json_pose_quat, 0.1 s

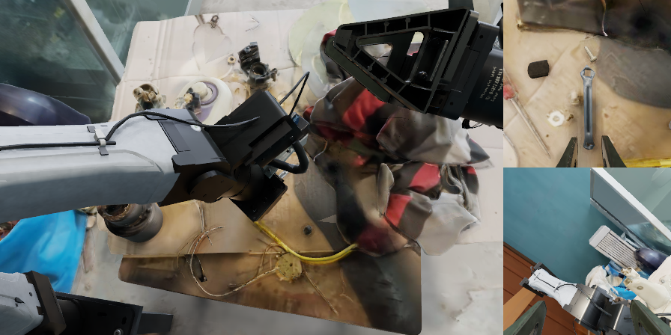R 267 -28 327, 15 98 14, 61 2 -79, 80. L 241 50 32, 25 -21 -94, -61 -80 1, 24. Camera 53 -3 559, 38 13 -92, 16 -98 -8
{"right": {"position": [0.267, -0.028, 0.327], "rotation": [0.698, -0.634, -0.159, -0.292], "gripper": 0.080}, "left": {"position": [0.241, 0.050, 0.032], "rotation": [0.059, 0.934, -0.315, 0.156], "gripper": 0.024}}

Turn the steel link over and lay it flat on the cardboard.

{"right": {"rotation": [0.697, -0.634, -0.160, -0.293]}, "left": {"position": [0.242, 0.052, 0.020], "rotation": [0.052, 0.933, -0.319, 0.157], "gripper": 0.025}}
